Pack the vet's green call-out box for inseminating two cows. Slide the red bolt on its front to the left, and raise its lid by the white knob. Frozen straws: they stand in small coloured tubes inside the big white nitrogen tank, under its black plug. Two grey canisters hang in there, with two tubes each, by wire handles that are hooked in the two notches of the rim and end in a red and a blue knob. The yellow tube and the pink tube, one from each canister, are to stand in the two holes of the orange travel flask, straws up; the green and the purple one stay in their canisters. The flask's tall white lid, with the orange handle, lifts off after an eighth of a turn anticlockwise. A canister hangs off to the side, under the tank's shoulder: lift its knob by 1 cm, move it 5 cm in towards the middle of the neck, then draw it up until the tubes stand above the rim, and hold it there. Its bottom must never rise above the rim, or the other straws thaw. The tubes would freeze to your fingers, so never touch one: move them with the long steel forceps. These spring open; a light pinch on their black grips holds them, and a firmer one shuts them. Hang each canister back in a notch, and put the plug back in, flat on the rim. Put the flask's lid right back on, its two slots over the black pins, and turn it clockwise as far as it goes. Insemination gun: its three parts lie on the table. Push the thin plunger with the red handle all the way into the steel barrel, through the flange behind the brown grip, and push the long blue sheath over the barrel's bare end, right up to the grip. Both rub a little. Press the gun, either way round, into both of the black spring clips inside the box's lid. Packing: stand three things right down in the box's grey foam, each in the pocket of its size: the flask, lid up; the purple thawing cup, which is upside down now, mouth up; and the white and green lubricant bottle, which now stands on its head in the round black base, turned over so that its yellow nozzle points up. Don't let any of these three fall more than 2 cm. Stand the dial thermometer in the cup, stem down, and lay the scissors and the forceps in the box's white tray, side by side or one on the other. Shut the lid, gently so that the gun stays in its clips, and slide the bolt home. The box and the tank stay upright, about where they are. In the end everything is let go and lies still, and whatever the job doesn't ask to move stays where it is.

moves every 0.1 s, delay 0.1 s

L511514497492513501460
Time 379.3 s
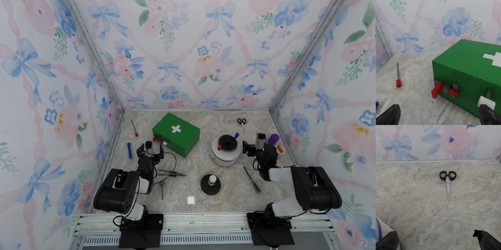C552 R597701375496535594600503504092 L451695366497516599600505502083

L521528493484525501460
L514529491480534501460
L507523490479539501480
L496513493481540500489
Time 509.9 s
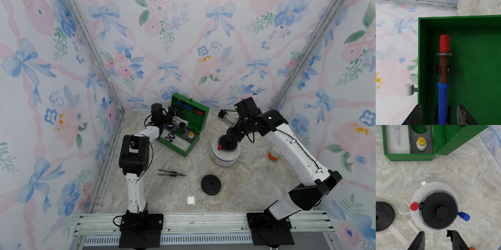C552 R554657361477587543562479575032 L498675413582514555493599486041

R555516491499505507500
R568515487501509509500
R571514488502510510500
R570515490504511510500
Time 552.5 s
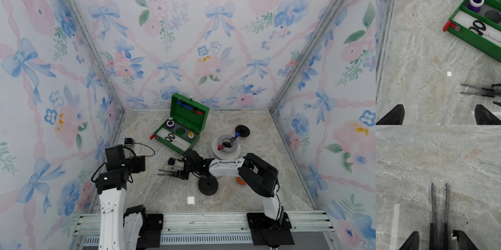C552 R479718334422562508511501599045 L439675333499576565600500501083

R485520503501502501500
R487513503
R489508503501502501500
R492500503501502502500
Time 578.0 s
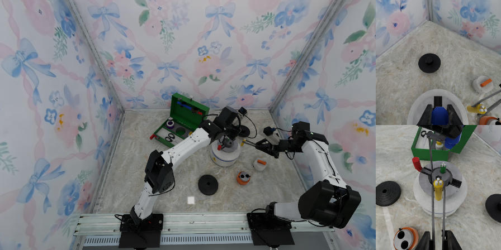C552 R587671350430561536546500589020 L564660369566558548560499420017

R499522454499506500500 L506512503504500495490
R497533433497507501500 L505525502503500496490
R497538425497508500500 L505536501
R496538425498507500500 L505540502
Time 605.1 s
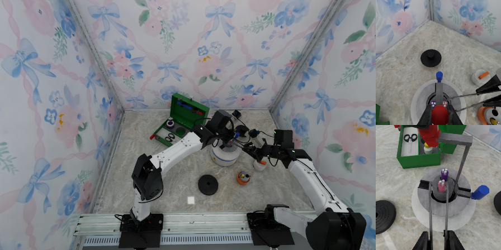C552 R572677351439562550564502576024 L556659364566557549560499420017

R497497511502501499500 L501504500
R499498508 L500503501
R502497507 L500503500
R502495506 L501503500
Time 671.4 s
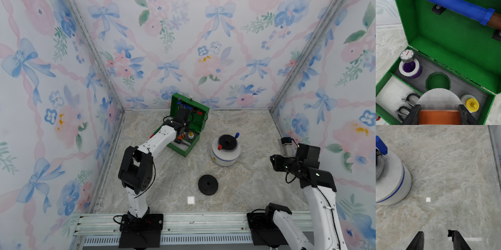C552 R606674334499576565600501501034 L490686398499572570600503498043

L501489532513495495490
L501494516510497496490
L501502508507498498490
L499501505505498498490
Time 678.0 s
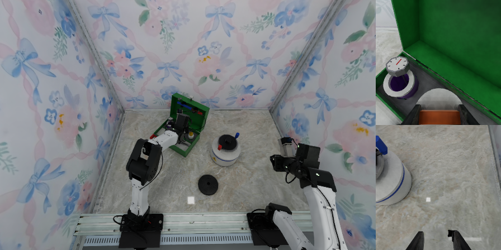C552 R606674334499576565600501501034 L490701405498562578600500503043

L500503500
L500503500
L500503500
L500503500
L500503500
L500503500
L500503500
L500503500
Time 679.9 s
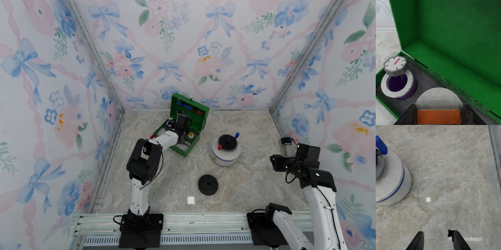C552 R606674334499576565600501501034 L491699404501563578600499499054

L525409499510537492500
L523401510516541493489
L517402515519541494488
L512417514518535497493
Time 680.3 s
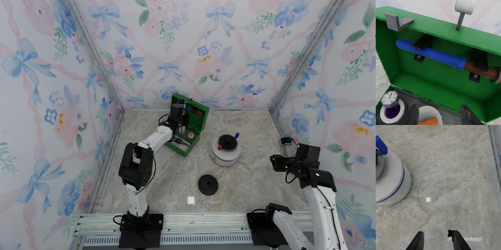C552 R606674334499576565600501501034 L495670412534546582593494465043

L513428512517529499500
L517458513511521500500
L520489516504515501500
L520511513499510502500
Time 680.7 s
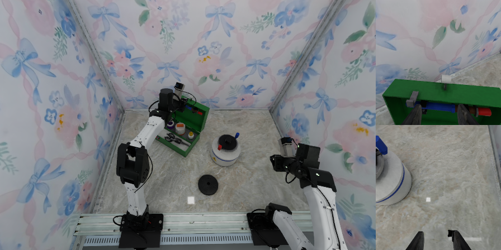C552 R606674334499576565600501501034 L498653419548531582586500449043

L516517509496507502500
L511507500497505501500
L507494496499505500500
L505489493500504500500
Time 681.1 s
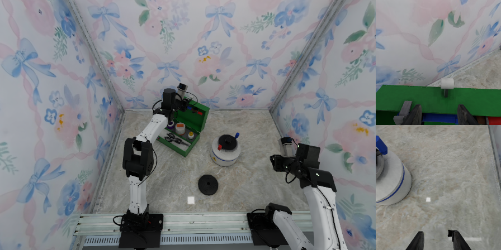C552 R606674334499576565600501501034 L500660423549534580585500448043

L505489493500504500500
L505489493499504500500
L505490493499504500500
L504492493499503500500
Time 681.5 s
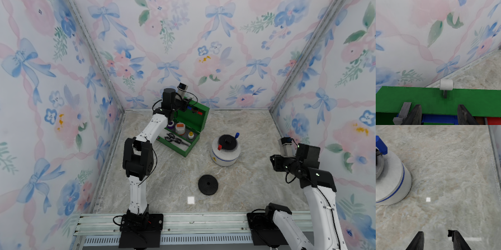C552 R606674334499576565600501501034 L501658423551533580584500446043

L503497494498503501500
L502499494
L501497496
L500495498
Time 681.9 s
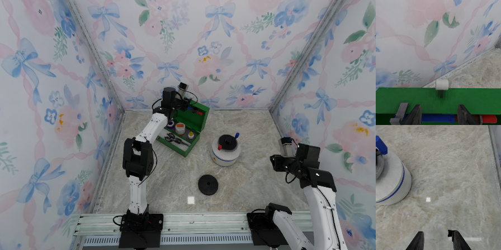C552 R606674334499576565600501501034 L501659422552536577583499444043

L500494499
L500494499
L500494500
L499494500
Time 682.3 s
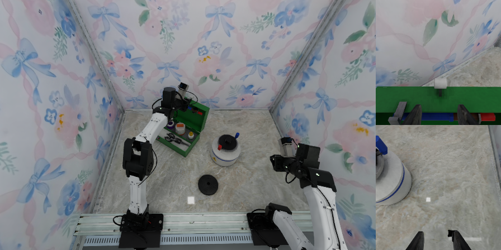C552 R606674334499576565600501501034 L502659421552536577583499444043

L499494500
L499495500
L499495500
L499495500
L499497500
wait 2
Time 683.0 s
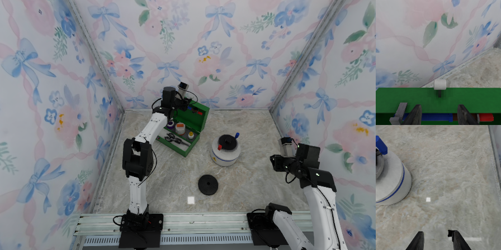C552 R606674334499576565600501501034 L501658421553535577583499444043

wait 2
L502503505
L504505509
L510512517
L517522524
L521538529496499501500
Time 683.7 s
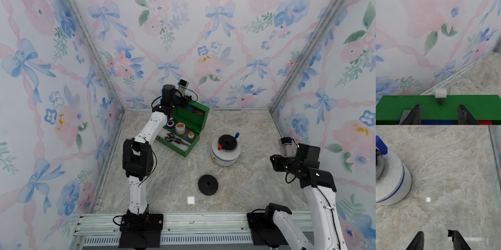C552 R606674334499576565600501501034 L503651424553529579583502444043

L521551529493499502500
L514548523493498502500
L508539516494498502500
L503530510494498501500
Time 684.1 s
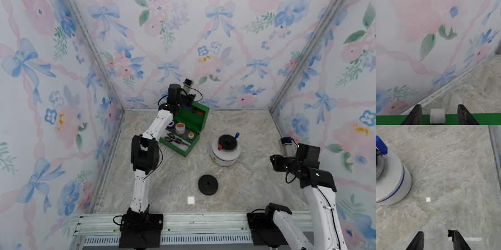C552 R606674334499576565600501501034 L509658430554530579582502443043

L502525507495498501500
L502528506494499501500
L502532506493499501500
L502532506493499501500
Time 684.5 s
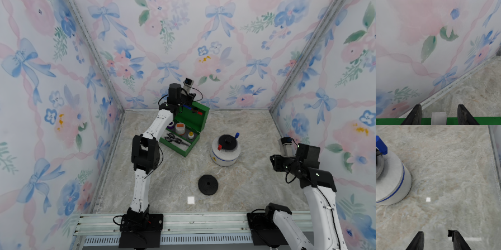C552 R606674334499576565600501501034 L509656431553529579583502444043

L502532506493499501500
L501530505493499501500
L501522503495499501500
L500509500
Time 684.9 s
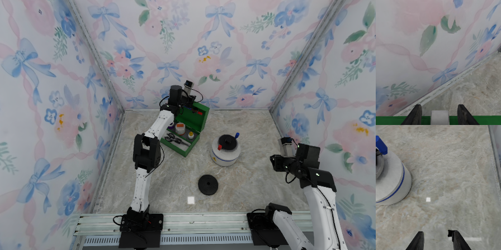C552 R606674334499576565600501501034 L509665432553534578583500444043

hold
L500496499
L500496499
L500496499
L500496499
L500496499
L499496499
L499496499
L499496499
L499497499
L499497499
L499497499
L499497499
L500497499
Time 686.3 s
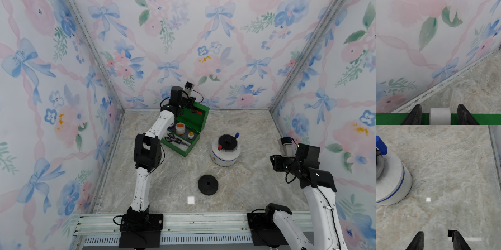C552 R606674334499576565600501501034 L509666432552535578583500444043

L500496499
L500494500
L500494500
L500494500
L499494500
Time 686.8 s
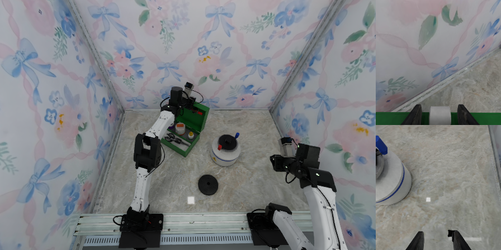C552 R606674334499576565600501501034 L509666432552535578583500444043

L499494500
L499494500
L498494501
L499495501501500500472
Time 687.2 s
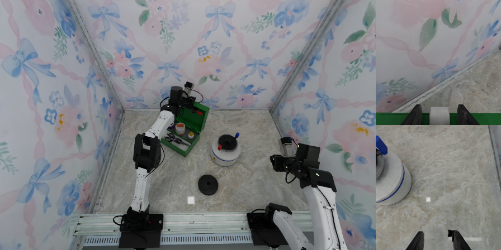C552 R606674334499576565600501501034 L509665432552535578583500444043

L499495501501500500472
L499495501501500500484
L499496501501500500495
L498494500501500500495
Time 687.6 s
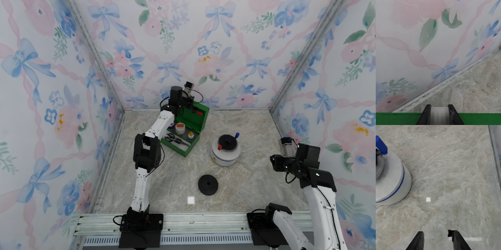C552 R606674334499576565600501501034 L509665432552535578583500444020

L497494498501500500495
L493491491500501500505
L489488484
L484486474499501501500
L481485467
L477487462499502501500
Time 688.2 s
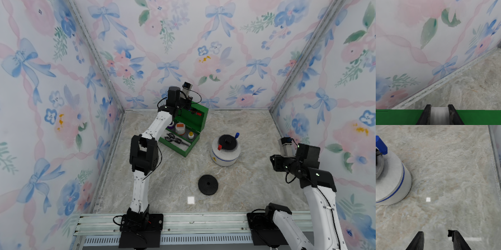C552 R606674334499576565600501501034 L504662425552537577583500444020

L474489459499502502500
L474494458499502502500
L474497457
L474503457499502501500
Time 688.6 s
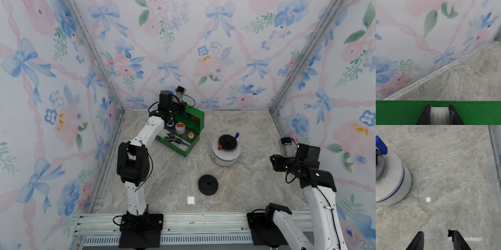C552 R606674334499576565600501501034 L495661411551541576583500445020

L474506458500502501500
L476511461501502501500
L476514463501502501500
L478518466
